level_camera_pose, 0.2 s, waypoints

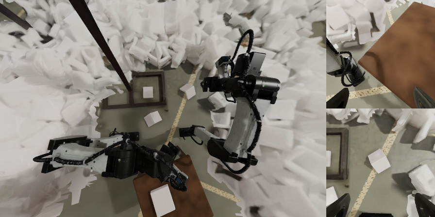R 275 452 221, -6 88 46, 100 2 8, 94. L 69 449 -168, 68 63 -37, -51 5 -86, 93. Camera 772, 4 98 18, 100 -4 0
R569613305494588546600502508094 L517612208568563463449505414093

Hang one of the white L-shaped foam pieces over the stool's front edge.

L519609217574562474460509409094
